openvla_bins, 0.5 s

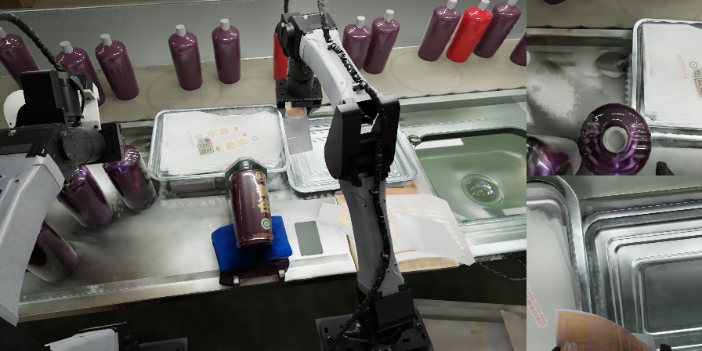R 80 -156 833, 1 44 90, 100 -5 2, 58. L -299 -61 641, -12 -13 99, 99 -12 10, 52. Camera 711, 1 -60 -80

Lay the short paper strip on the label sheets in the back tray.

128 127 126 129 126 128 155 128 128 128 128 128 128 142
